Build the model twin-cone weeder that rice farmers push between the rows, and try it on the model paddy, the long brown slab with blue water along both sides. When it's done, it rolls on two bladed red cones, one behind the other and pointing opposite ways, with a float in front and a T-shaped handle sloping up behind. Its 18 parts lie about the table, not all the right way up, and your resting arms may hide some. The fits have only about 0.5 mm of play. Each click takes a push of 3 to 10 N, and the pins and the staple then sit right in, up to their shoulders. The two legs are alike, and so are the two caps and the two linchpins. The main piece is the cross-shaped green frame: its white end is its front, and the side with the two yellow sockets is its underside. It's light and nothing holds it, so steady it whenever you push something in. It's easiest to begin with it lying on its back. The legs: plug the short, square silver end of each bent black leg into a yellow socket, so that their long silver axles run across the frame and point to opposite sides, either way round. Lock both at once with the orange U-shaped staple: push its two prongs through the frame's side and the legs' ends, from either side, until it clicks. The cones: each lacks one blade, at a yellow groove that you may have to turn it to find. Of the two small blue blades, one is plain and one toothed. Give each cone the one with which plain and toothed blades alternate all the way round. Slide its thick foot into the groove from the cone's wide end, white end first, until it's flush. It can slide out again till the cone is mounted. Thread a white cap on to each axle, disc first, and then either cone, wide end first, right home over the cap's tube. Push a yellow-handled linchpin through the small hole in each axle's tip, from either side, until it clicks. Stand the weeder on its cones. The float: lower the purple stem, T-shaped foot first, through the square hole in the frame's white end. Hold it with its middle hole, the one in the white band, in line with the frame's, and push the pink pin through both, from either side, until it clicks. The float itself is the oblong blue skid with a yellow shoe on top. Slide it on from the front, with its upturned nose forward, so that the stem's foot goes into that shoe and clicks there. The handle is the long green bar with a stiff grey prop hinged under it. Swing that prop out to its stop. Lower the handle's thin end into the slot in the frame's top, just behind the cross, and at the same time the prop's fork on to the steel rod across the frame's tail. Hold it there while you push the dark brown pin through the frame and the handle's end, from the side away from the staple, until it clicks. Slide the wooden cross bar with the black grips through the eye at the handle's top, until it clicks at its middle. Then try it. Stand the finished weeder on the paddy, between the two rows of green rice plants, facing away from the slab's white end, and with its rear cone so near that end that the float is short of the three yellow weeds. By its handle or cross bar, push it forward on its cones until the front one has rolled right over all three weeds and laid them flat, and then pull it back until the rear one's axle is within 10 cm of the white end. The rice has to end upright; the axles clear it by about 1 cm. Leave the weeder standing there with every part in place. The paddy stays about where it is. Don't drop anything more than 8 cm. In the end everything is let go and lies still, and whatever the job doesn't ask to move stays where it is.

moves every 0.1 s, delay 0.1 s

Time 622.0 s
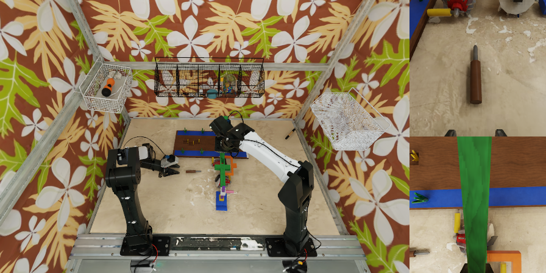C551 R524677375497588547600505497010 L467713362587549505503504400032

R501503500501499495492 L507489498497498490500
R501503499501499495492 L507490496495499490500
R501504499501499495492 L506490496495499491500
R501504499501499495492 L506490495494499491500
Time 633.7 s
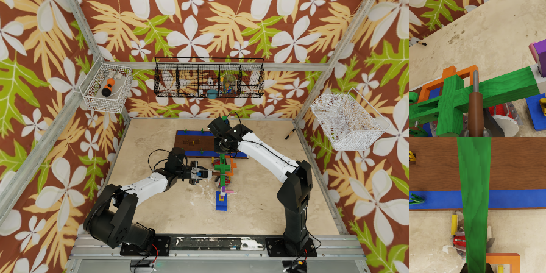C551 R524678375500588548600501498010 L510685343592536514494549413012

L501489502504500498490
L501490502503500498490
L501490501503500498490
L501490502503500498490
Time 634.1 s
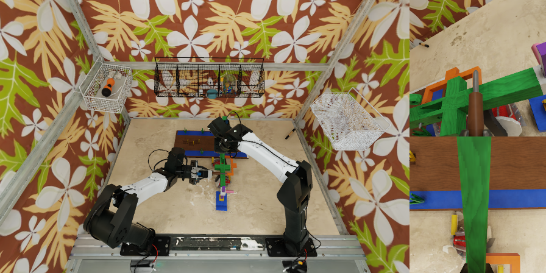C551 R524678375500588548600501498010 L510684343593535514494550414012

L501491501
L500491501
L500492501
L500492501
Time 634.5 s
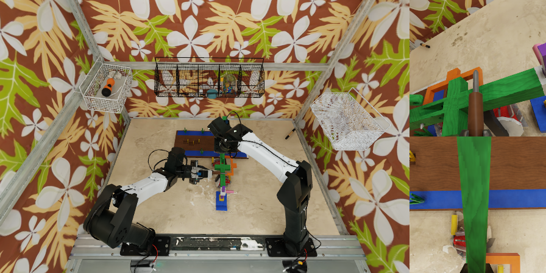C551 R524678375500588548600501498010 L510684344593535514494551414012

L500492501
R500503499 L500492501
R499506499501501501492 L500492501
R499507498 L501492500
R499510498 L501492500
R499509497 L501492500
R499506498 L500493501
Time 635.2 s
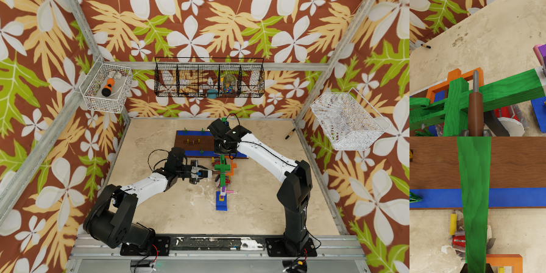C551 R524681374501588547600500498010 L510683344593534515494551414012

R500502498 L500493501
R500498499502501502492 L500493501
R501496499502501502492 L500493501
R501497499 L500493500
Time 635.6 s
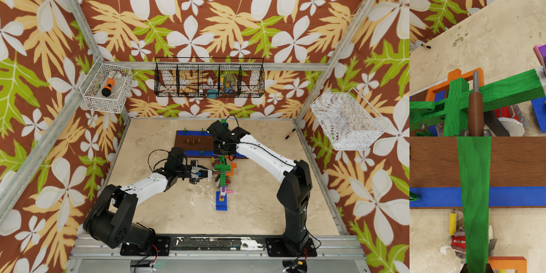C551 R524682374501588547600500498010 L510683344593534515494551414012

R501497498 L500493500
R502497498 L501493500
R502497498 L501494500
R502497498 L500494500
R502497498 L500494501
R502497498 L500494501
R501495498 L500494500
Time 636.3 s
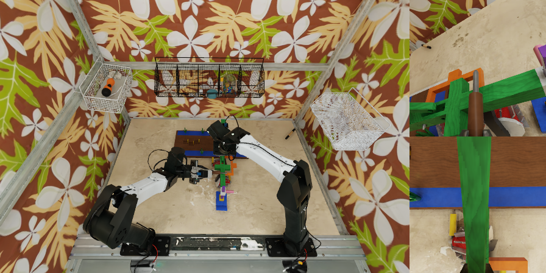C551 R524683374501588547600500498010 L510683344593534515495552414012

R501494498 L500494500
R501493499 L501494500
R501494499 L501494500
R501494499 L500494500
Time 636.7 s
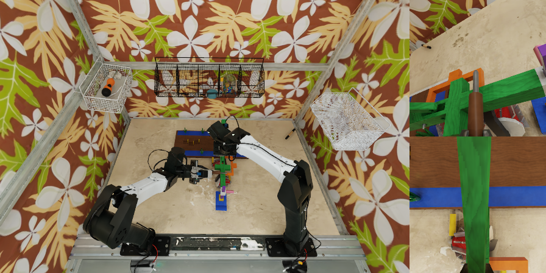C551 R524683374501588548600501498010 L510683344593534515495552414012

R501494499 L500494501
R501494499 L500494501
R501494499 L500494500
R501495499 L500494500
R501497499 L501494500
L501494500
L500494500
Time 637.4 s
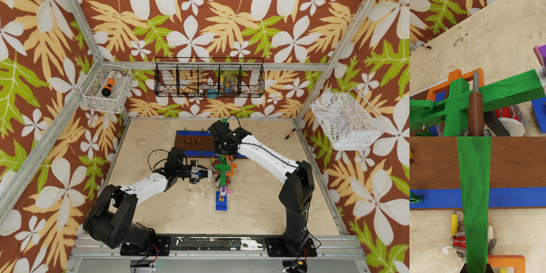C551 R524681374500587549600502498010 L510683344593534515495552414012

R500502500 L500494501
L500494501
L500494500
R499504499 L500494500
R499507499 L500494500
R499509498 L501494500
R498509499 L501494500
R498508499 L501495500
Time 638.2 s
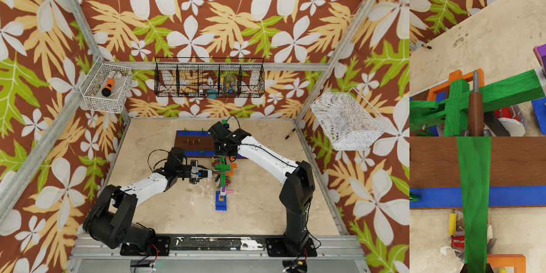C551 R524682373500587549600502497010 L510683344593534515495552415012

R498508499 L500495501
R498508499 L500495501
R498508498 L500495501
R498509498 L501495500
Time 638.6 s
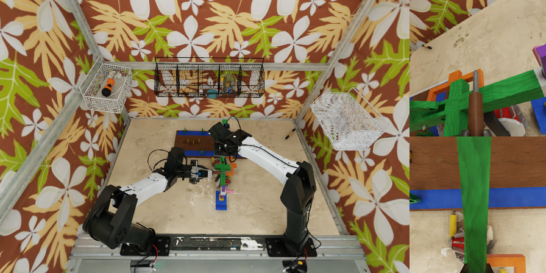C551 R524682374500586550600502497010 L510683344593534515495552415012

R498509498 L501495500
R498508498 L501496500
R498509498 L500496501
R498508498 L500496501
R498509498 L500496501
R498509498 L501496500
R498509498 L501496500
R498509498 L501497500
R498509498 L500497501
R498508498 L500497501
R498508498 L501497500
R498508499 L501497500
R499508498 L501497500
R498508498 L500497501
R498508499 L501497500
R498508498 L501497500
R498508499 L501497500
R498508498 L500497501
R498508498 L500497501
R498508499 L500497501
R498508499 L501497500
R499508498 L501498500
R498508498 L501498500
R498508499 L501497501
R499504499 L501497501
R499499500 L501498500
R499498501 L500498501
R498496501 L500497501
R497497502 L500498501
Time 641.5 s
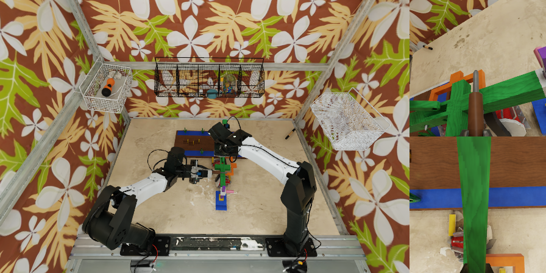C551 R524681373500587550600501497010 L510682344593534515495552415012

R497499502 L501498500
R498502502 L501498500
R498502502 L501498500
R497502502 L501498500
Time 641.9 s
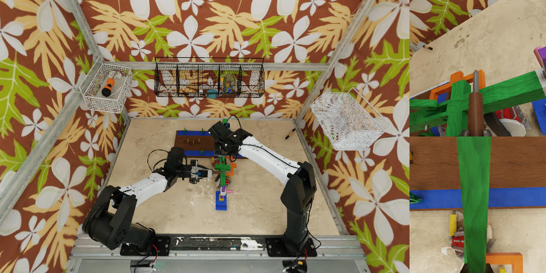C551 R524681373500587550600501497010 L510682344593533515495552415012

R497502502 L501498500
R497502502 L501498500
R497502503 L500498501
R497502503 L500498501
R497502502 L500498501
R497502503 L501498500
R497502503 L501498500
R497502503 L500498501
R497502502 L500498501
R497501502 L500498501
R498501502 L501498500
R498500502 L500498501
R498500502 L500498501
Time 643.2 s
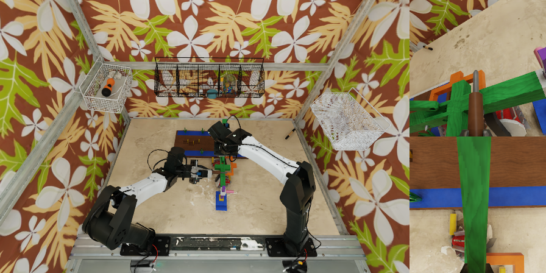C551 R524681373500587549600501497010 L510682344593533515495552415012

R499500502
R499501502
R499501502
R499500502
R499501502
R499501502
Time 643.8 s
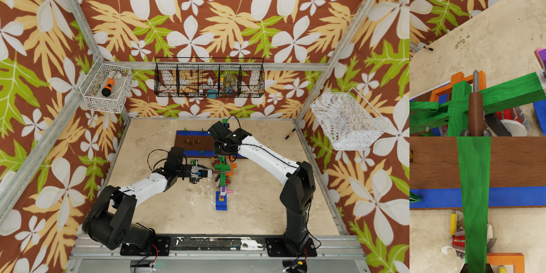C551 R524681373500587549600501497010 L510682344593533515495553415012

R499500502
R499500502
R498502502
R497504502500500501492
R497504502
R497504502
R498505502
R498505501
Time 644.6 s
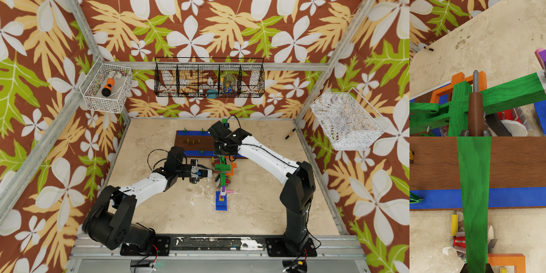C551 R524681374500587550600502497010 L510682344593533515495553415012

R499505501
R499504501
R499504501
R499504501
R499504501
R499504501
R499504501
R500504500
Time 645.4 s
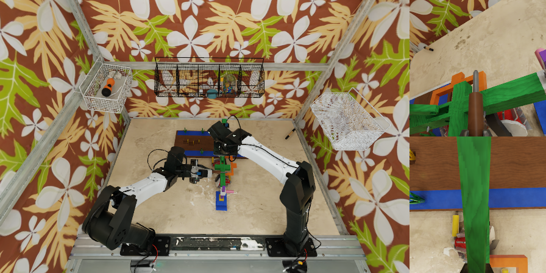C551 R523681374499587550600503497010 L510682344593533515495553415012

R500502500
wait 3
R501501500
R502502499
R502502499
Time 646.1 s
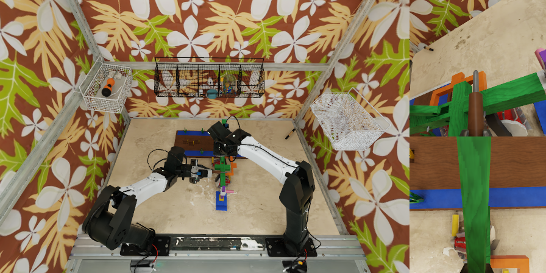C551 R523682374499587549600502497010 L510682344593533515495553415012

R501501499
hold
R500497501
R500497501
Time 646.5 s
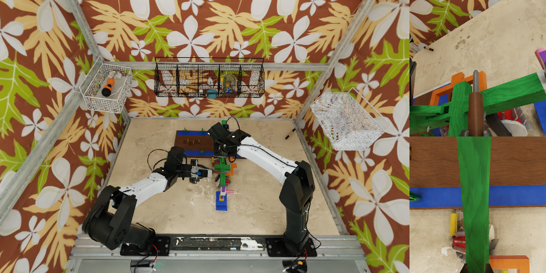C551 R524684373500587549600502497010 L510682344593533515495553415012

R501497500
R500497500
R501497501
R501497500
R501497500
R501498500
R501498500
R501498500
R501497500
R501497500
R501497500
R501497500
R501497500
R501497500
R501497500
R501497500
R501497500
R501496500
R500496500
R500496500
R500497500
R501499500
R501498500
R501498500
R500496501
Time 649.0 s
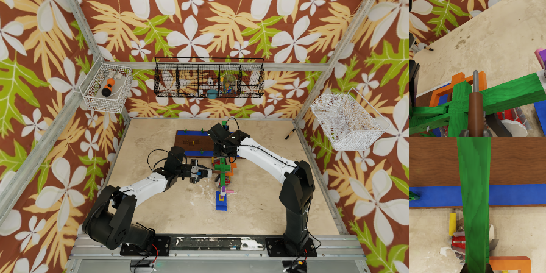C551 R524684373500587549600502497010 L510682344593533515495553415012

R500496501
R500496501
R501496501
R501496501
R501496501
R500496500
R500496500
R501496500
R501496500
R501496500
R501496500
R501496500
R501496500
R501496500
R500496500
R500496500
R501496500
R501496500
R501496500
R501496500
R501496500
R501496500
R500499499
R500502498
R501502498
R500502498
R500501498
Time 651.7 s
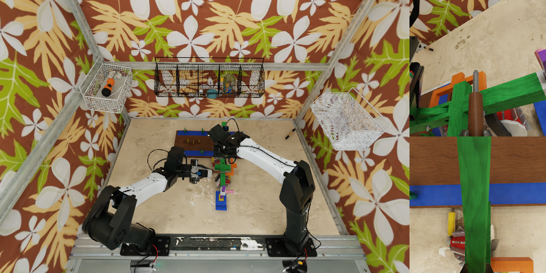C551 R524686373500587549600502497010 L510682344593533515495553415012

R500501498
hold
R500498499
R500497499
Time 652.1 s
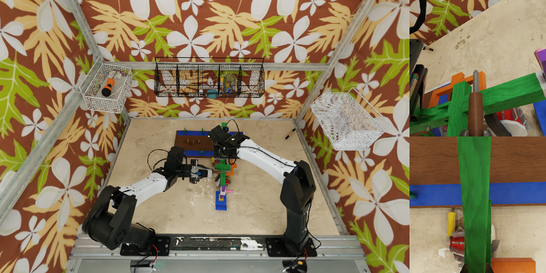C551 R524687373500587549600502497010 L510682344593533515495553415012

R500497499
R500497499
R500497498
R500497499
R500497499
R500497499
R500497499
R500497499
R500497499
R500498499
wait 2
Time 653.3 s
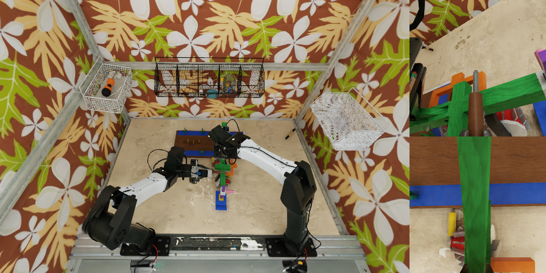C551 R524686373499587549600503497010 L510682344593533515495553415012

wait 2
R500502499 L486498496502500501490
R500502499 L472495493504500501490
R500502500 L466495491504500501490
R500502500 L463504493504501501490
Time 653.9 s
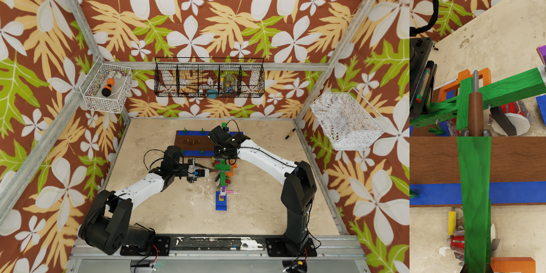C551 R524687372499587549600502497010 L504677345593531519497558419012

R500503500 L464516496504502502490
R500503500 L468525506504503502490
R500502500 L475526512506503502490
R500502500 L489530520506504502490
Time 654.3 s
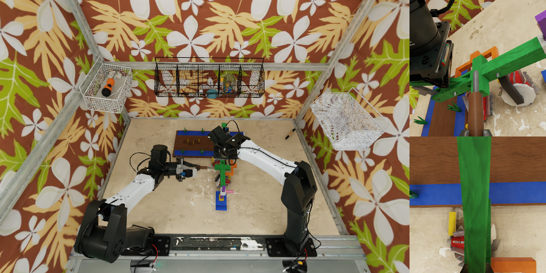C551 R524687373499587549600503497010 L493680348592531523497564423012

R501502500 L497528527507504501490
R501502499 L501518526508503500490
R501502500 L505512526509502499490
R501502500 L508508523508501499490
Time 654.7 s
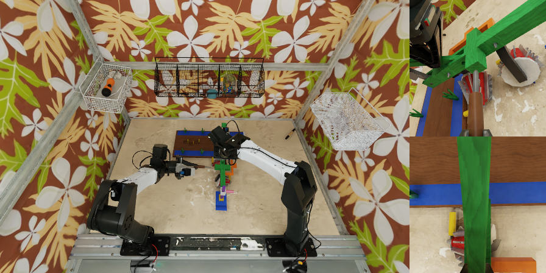C551 R524687373499587550600503497010 L492688355592532522494567426012

R501502500 L510509522506501499490
R500502500 L509510519504501499490
R501502500 L509509515
R501502500 L509508509
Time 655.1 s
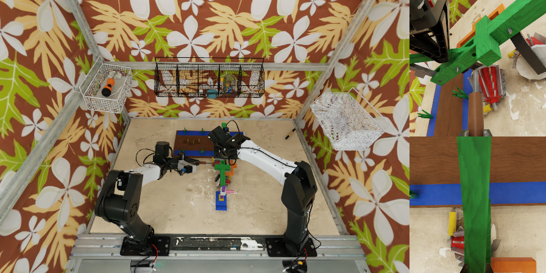C551 R524687373499587550600503497010 L494690361593530523494571430012

R501502500 L510506505
R500502500 L511506502
R500502500 L510507503
R501502500 L510508503497498501490
